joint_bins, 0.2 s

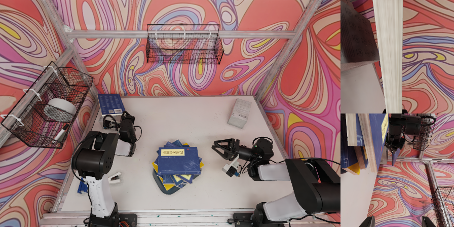R joints 0 91 18 70 -71 -95, 281 -146 160, 32 95 -1, -3 3 100, 44. L joints -8 115 45 66 -27 -72, 500 314 130, 94 33 -7, 18 -30 94, 10. Camera -51 66 798, 64 -1 -77, -1 -100 0

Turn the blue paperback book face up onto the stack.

115 117 129 111 124 123 122 129 115 119 123 141 151 1
